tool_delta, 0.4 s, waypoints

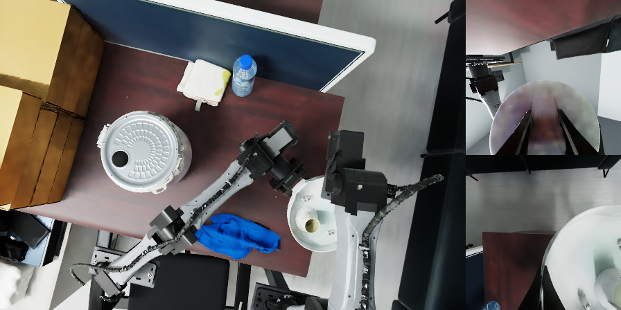R 280 663 -24, 38 92 1, -20 9 -98, 3. L 208 713 -67, 72 22 -66, 69 -13 71, 39. Camera 836, 1 100 5, 100 -1 0

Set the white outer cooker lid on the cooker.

R501496500503501502497 L494501499500500500461
